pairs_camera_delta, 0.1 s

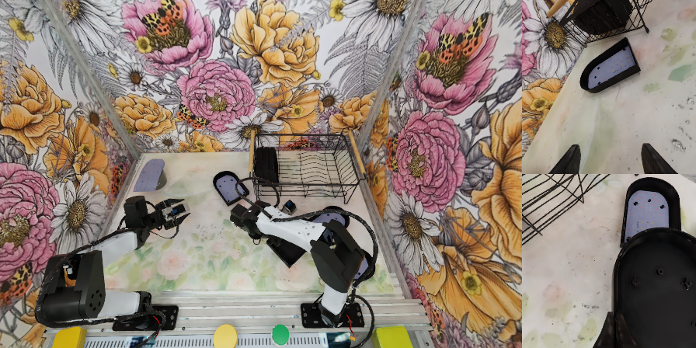R 77 197 842, 49 17 86, 67 55 -49, 3. L -300 131 903, 61 -26 75, 40 91 -2, 55. Camera 890, -1 -64 -77

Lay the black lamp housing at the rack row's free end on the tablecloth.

R: position x=+18 y=+44 z=+4 rotation rx=-5.0 ry=+6.7 rz=-1.0 grip=-3 | L: position x=-72 y=+1 z=-6 rotation rx=-1.1 ry=-1.3 rz=-9.4 grip=+1
